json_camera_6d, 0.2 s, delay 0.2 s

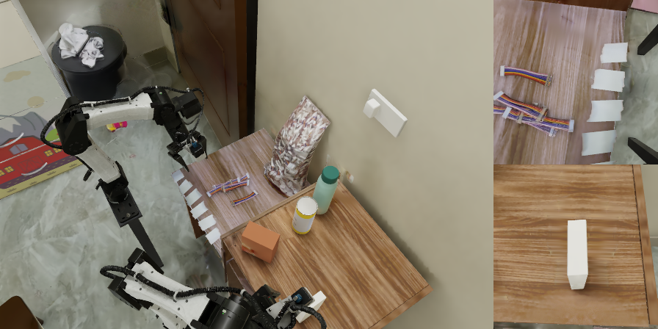R 93 327 840, 59 5 80, 55 70 -45, 94. L -164 -8 1241, 39 79 48, -77 57 -30, 69. Camera 1285, 0 -54 -84
{"right": {"position": [0.093, 0.327, 0.840], "rotation": [0.587, -0.708, -0.392, 0.552, 0.704, -0.446], "gripper": 0.094}, "left": {"position": [-0.164, -0.008, 1.241], "rotation": [0.506, 0.247, -0.826, -0.767, 0.568, -0.299], "gripper": 0.069}}

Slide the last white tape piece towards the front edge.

{"right": {"position": [0.092, 0.327, 0.841], "rotation": [0.587, -0.709, -0.392, 0.552, 0.704, -0.446], "gripper": 0.094}, "left": {"position": [-0.208, -0.065, 1.217], "rotation": [0.582, 0.318, -0.749, -0.758, 0.545, -0.358], "gripper": 0.069}}
